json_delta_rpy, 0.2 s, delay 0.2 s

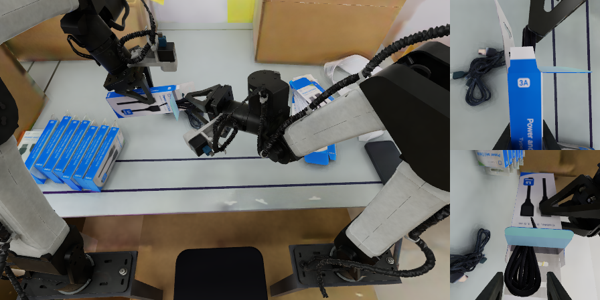R 321 39 142, 49 85 -19, 6 18 98, 42. L 338 137 155, -5 -42 -91, -100 1 5, 22. Camera -75 -8 554, 55 -4 -83, -4 -100 2

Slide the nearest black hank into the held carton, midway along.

{"right": {"position": {"x": 3.5, "y": -6.9, "z": -2.6}, "rotation": {"roll": 0.2, "pitch": 0.3, "yaw": 2.2}, "grip": 0.41}, "left": {"position": {"x": -0.5, "y": -0.8, "z": 0.0}, "grip": 0.21}}
